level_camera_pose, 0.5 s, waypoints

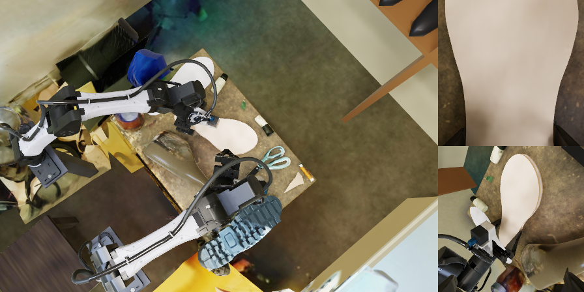R 16 957 118, 5 78 62, -13 62 -77, 91. L -61 1141 290, 46 87 -18, -38 1 -93, 73. Camera 1165, 0 98 18, 100 0 0
R504739280505578562487562423091 L485785322546587482462501407073

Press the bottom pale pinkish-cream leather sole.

R504739280505578562487562423092 L485785323546587483462502407092
